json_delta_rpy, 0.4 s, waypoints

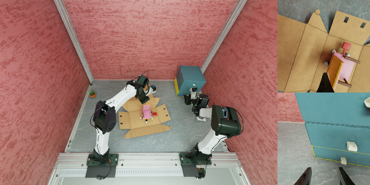R 463 -355 107, 92 13 -37, 13 -99 -1, 41. L 370 16 167, 20 -37 -90, -88 -48 0, 0. Camera -130 85 869, 64 -2 -77, -1 -100 2

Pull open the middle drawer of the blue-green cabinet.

{"right": {"position": {"x": 15.7, "y": -36.1, "z": 20.0}, "rotation": {"roll": -0.4, "pitch": -4.0, "yaw": -10.1}}, "left": {"position": {"x": 1.8, "y": 0.6, "z": 1.4}, "rotation": {"roll": 0.1, "pitch": 0.1, "yaw": 0.4}}}
